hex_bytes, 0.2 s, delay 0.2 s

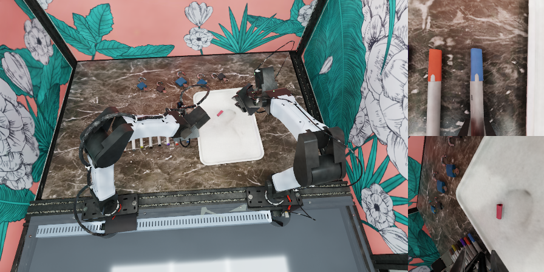R 112 748 550, -49 72 49, 50 69 -52, 25. L -92 868 480, -7 87 48, 98 -3 19, 12. Camera 888, -2 88 47, 100 2 0

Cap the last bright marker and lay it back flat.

800800800800800800B638007F480C7FF8097FABD3
